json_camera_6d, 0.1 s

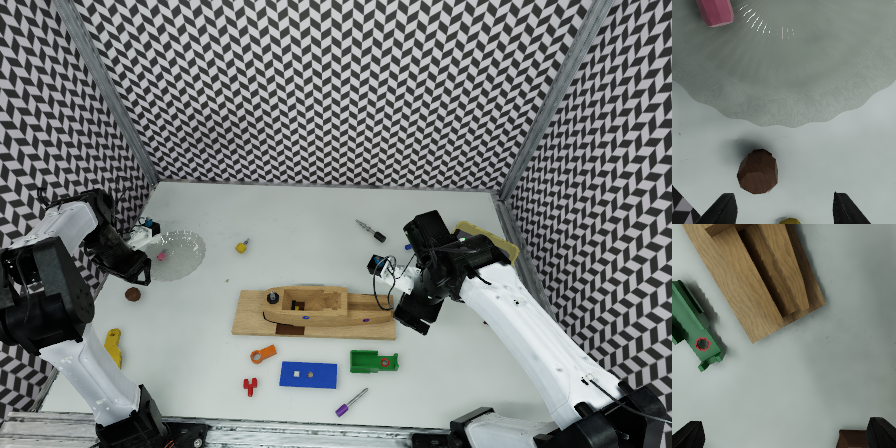R 156 156 711, -10 44 89, 47 -77 43, 91. L -485 128 854, 1 63 77, 92 29 -25, 55. Camera 817, 1 -65 -76
{"right": {"position": [0.156, 0.156, 0.711], "rotation": [-0.876, -0.464, 0.134, 0.473, -0.768, 0.432], "gripper": 0.091}, "left": {"position": [-0.485, 0.128, 0.854], "rotation": [0.382, -0.716, 0.584, 0.924, 0.292, -0.247], "gripper": 0.055}}

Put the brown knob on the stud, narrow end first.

{"right": {"position": [0.157, 0.156, 0.711], "rotation": [-0.876, -0.464, 0.134, 0.473, -0.768, 0.432], "gripper": 0.092}, "left": {"position": [-0.499, 0.135, 0.853], "rotation": [0.324, -0.726, 0.607, 0.946, 0.250, -0.206], "gripper": 0.055}}
